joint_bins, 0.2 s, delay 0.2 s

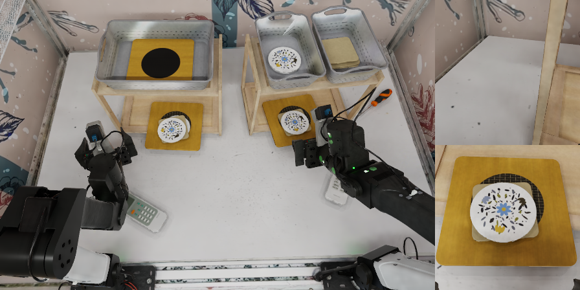R joints 21 72 34 -4 8 5, 331 -205 93, 72 14 -68, 20 -98 1, 92. L joints -4 92 11 67 -23 -3, 354 349 94, 92 34 -21, 34 -94 -5, 93. Camera -23 50 808, 44 -1 -90, -2 -100 0

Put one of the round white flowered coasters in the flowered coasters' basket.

127 135 128 135 126 127 255 128 128 128 128 128 128 255
